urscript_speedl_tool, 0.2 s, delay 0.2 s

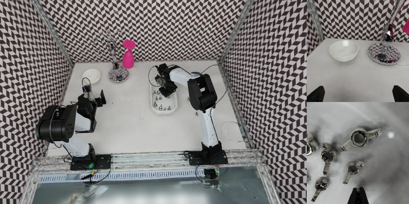R 99 867 600, 1 99 12, 79 -8 61, 5. L -341 769 543, -10 19 98, 99 -3 11, 91. Camera 891, 1 85 53, 100 -1 0

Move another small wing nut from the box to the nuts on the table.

speedl(in_tool([0.001, 0.006, -0.070, -0.01, 0.01, 0.05]), a=5) # right
rq_move(255) # right
speedl(in_tool([0.000, 0.000, 0.000, 0.00, 0.00, 0.00]), a=5) # left
rq_move(0) # left
